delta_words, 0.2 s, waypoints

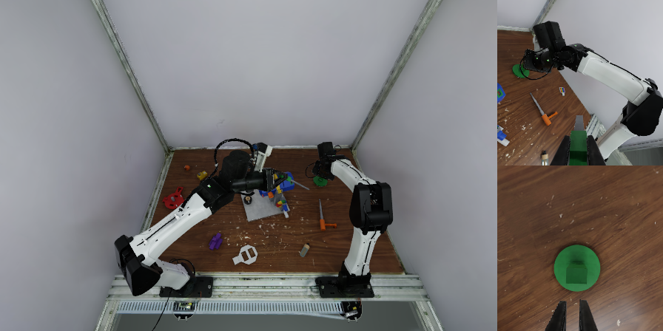R 363 809 614, 25 87 43, 86 0 -51, 13. L 102 527 390, 90 28 33, 43 -68 -60, 16. Camera 910, -1 77 64, 100 2 0

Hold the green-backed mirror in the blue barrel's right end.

R right 4 down 13 away 7 tipaway 0 open 33 L tipaway 0 close 16
